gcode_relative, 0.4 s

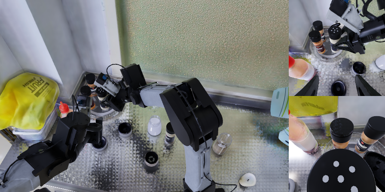R 386 59 97, 31 76 -57, 92 -38 -1, 37. L 253 90 172, 83 -20 -52, -24 -97 0, 62. Camera -139 -46 805, 60 -6 -80, -10 -100 0

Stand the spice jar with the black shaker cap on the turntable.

T1 G91 G1 X0.3 Y0.0 Z-13.1 A0.1 B-0.2 C0.1 S0.0
T2 G91 G1 X0.0 Y0.0 Z0.0 A0.0 B0.0 C0.0 S62.2
